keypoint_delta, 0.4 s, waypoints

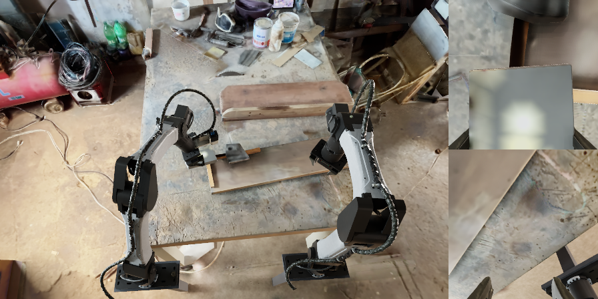R 314 783 382, 0 100 -1, 76 -1 -65, 53. L -108 895 490, 36 93 5, 29 -6 -95, 77. Camera 975, -1 87 50, 100 1 0

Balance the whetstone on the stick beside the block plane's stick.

R500500500497500503503500497 L527509448498498546533486470
